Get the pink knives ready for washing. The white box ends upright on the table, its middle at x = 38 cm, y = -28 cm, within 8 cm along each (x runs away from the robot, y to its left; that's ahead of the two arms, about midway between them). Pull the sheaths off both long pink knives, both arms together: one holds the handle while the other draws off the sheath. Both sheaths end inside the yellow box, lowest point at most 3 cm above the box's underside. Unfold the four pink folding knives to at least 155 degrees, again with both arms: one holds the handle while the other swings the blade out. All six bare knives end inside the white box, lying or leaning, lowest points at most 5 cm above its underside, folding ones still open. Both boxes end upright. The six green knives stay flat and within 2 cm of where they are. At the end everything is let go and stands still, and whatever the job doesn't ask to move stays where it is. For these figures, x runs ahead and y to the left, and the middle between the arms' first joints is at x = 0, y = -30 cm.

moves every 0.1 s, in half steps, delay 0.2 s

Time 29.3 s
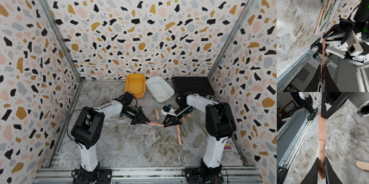C550 R543697346426556462477533592017 L519684345590528466541419542009

L507502499
L507502499
L505502498
L505502498
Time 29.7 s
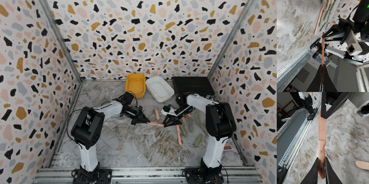C550 R543697346426556462478533592017 L520683345590528467541419542004

R508510497500500496490 L501496498503502499497
R516520498499500491490 L497490501501500498497
R527530498500498485490 L495484502500500496497
R536540497498498480490 L490478503498498495497
R539546494498498478490 L490474504499498493497
R545552495498498473490 L487470505499498493497
R547554495497498475490 L481468505499498493497
R552556495497496475490 L478466502499498493497
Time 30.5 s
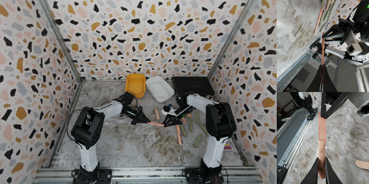C550 R543697346426556462478533592017 L520683345590528467541419542004

R554552494498498480490 L468464500499500493497
R556548495497498486490 L456462497498500495497
R560546496497498490490 L444462494496500498497
R564546496497498492490 L433464490493500497497
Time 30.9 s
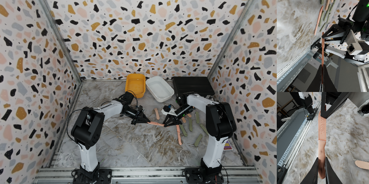C550 R543697346426556462478532592017 L520683345590528467541418540004

R571546496497498492490 L427470489488498497497
R577550497498498488490 L425474489483496500497
R580556496499496480490 L431480489478492502497
R582564495501496472490 L437484491471490503497
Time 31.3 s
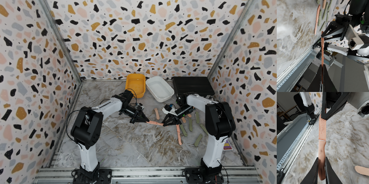C550 R541694346420547463475530592017 L518680345588531465542414529004

R584570495502494468490 L441488491465488505497
R584570495501494466490 L443488492465486507497
R584572495501494466490 L445490493463486506497
R584572495501494466490 L445490493463486506497
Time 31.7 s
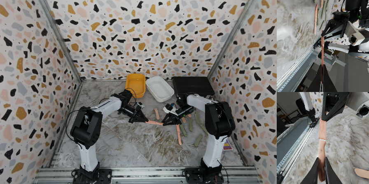C550 R541693346417543463474529592017 L516679345588531465541412524004

R582572495501494466490 L445490493465486507497
R583570493501494466490 L447490493465486507497
R581570492501494466490 L449490492465486507497
R581570492501494466490 L449490492465488507497
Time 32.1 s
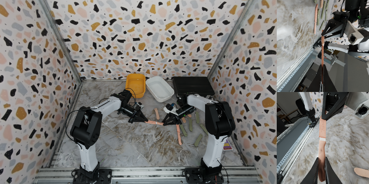C550 R541693347417543464475529592017 L516679345588531465540412525004

R577570492501492466490 L449492492465488507497
R575568492501492466490 L449492492465488507497
R574568493501492466490 L453492494467488508497
R550552488497494475490 L467494495476490505497
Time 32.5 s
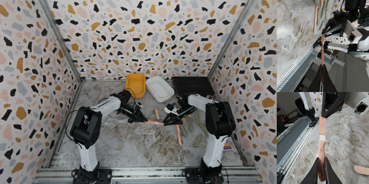C550 R544694347418546464476529593017 L514679345589530465541413528004

R518532483496492488490 L486494492487496501497
R497510486497494497490 L497494490
R490496494 L500494494
R488492497 L502496496
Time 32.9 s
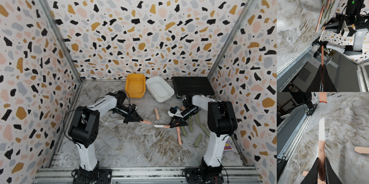C550 R554703347427557463478532592017 L509678345589529466542419541004

R491492501498504506490 L503496499
R493492501498504506490
R495492502498504506490
R495492502498504506490
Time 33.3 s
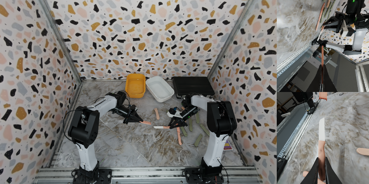C550 R553703346428558461476532592016 L509678344590528466542419542004

R497492503
R497494501
hold
hold
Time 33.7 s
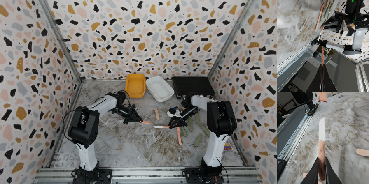C550 R553702346426556462477532592016 L509678344590528466541419542004

hold
hold
L500504517509500499497
L498506532520498499497
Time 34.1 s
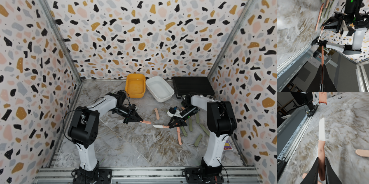C550 R552702346426555462477532592016 L509678344590528466541418541004

R503492514504506495490 L497512570543496500497
R504484528509510493490 L494516605565494500497
R506462569526524485490 L491524639586490507497
R508440607544536477490 L489536653594488513497
R512418645560550468490 L490546662596484524497
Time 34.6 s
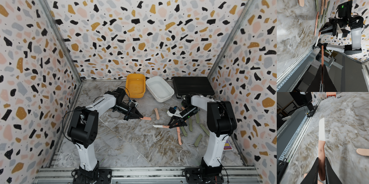C550 R552702346426555462479534592016 L509677349591530471539413530004

R516408666566560464490 L490548673597480531497
R516424684557570461490 L488544683597476542497
R517438697546580461490 L484540692597470548497
R511460705534588464490 L481538700592464555497
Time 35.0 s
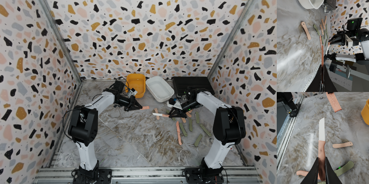C550 R554692363429570493504514599016 L508681371589546496545411489004

R510472709525594469490 L480538703588460560497
R510498714517600474490 L479536712580454563497
R512516710514602477490 L478534713575452565497
R513518706516604483490 L473530714567450564497
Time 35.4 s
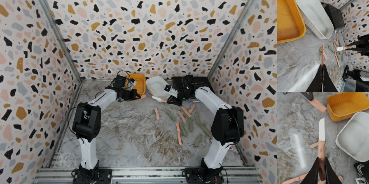C550 R554688388447582523541501591016 L506686396574560529567434466004

R512510704521604487490 L469528710561448562497
R513498687525598493490 L466522685550454553497
R515490666528590496490 L465522654540460544497
R516484619525568497490 L465518611527468535497
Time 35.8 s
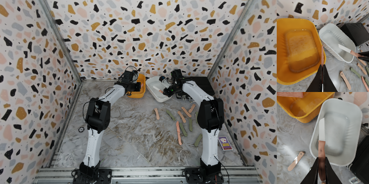C550 R553696410469588537572497569016 L506690422552564557586462465004

R517478585522552498490 L470518579518476529497
R515472554520534498490 L477520547511482522497
R509466542520522498490 L482522527507488516497
R503466536520514498490 L487524516504490512497
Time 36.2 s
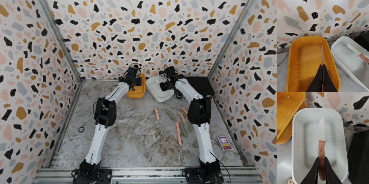C550 R553700429487587548592492539016 L504691442533560573594481473004

R500466537520508498490 L491522516503492510497
R498468536520506498490 L494520515503494508497
R498466538520506498490 L496520516505494509497
R497470533520506499490 L495520513503496508497
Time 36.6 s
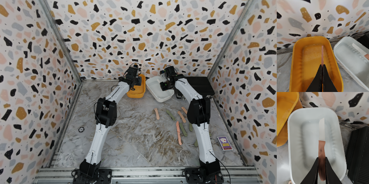C550 R554700429490587549593491535016 L503691443529560574596484475004

R497476529517504500490 L497510512505496504497
R496486520513502501490 L498498510
R499490513508500501490 L499486508
R500496506 L502484505
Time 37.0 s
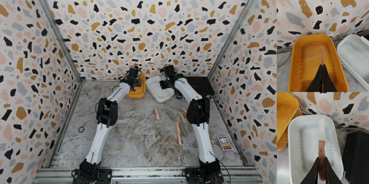C550 R554697432492584554594488532016 L502695444525562574597488477004

L502490501
R502504496 L500492500
R500506494 L501494498
R500502494 L501496498
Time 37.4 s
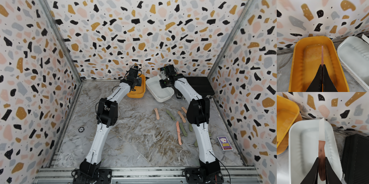C550 R554696434492582557594488531016 L502694445525560576597488477004

R501496498 L501496498
R500492500 L501496498
R500492500 L501496498
R500492500 L499498497
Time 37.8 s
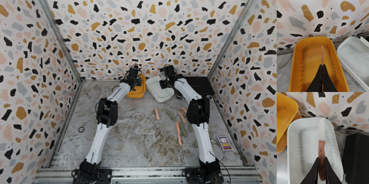C550 R554697434492582556594488531016 L502694445525560576597488477004

R500492500 L501496498
R500492500 L501496498
R500492500
R500492500
R500494500
R500496500
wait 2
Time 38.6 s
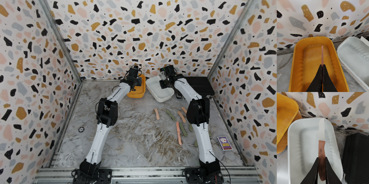C550 R554697434492582556594488531016 L502694445525560576597488477004

hold
L498496499
L500496500
L500496500
R497504501497500507490 L500508504502502501497
R496510500494498515490 L501520509503506503497
R494534500492498519490 L502542516505510504497
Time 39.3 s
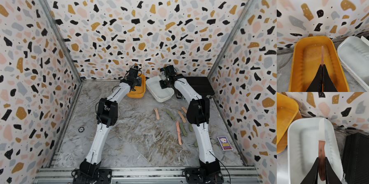C550 R554697434492582556594488531016 L502695445525560576597488477004

R494566500491498518490 L504562523507512505497
R498590499490500513490 L505586524506512507497
R500598500492502510490 L504614521503512508497
R498594504497502507490 L500632517499508508497
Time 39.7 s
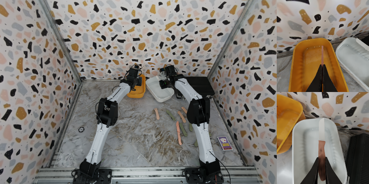C550 R552699433485583554594495534016 L503693446528557577596490473004

R497594507 L497634514497506507497
R499584508 L493610512498504506497
R501572509 L492590510
R501560507 L491568507
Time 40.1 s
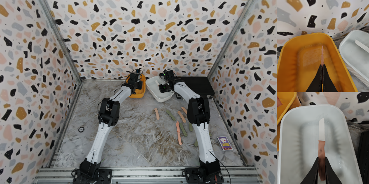C550 R552709432483584552594498534016 L505706448529557577595492470004

R504556502 L491556507
R503552499495502502514 L489554506499500502514
R504554495493502501512 L488558504497500503512
R505554493491502501511 L488560502495500502509
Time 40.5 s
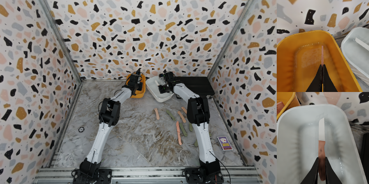C550 R551711434482582555594498534017 L505708449530556577595493469005

R505554493491502501500 L487560501494500504500
R506552491492502499500 L487558499494500504500
R507536492494502500500 L487542499494500504500
R503514497 L494516500
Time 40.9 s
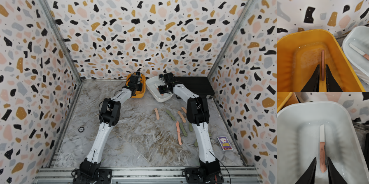C550 R551715434482582554594498534028 L505712449530556577595493469015

R500494504 L499494502
R498488506 L504486502
R498490504 L504486502
R499492502 L504486502
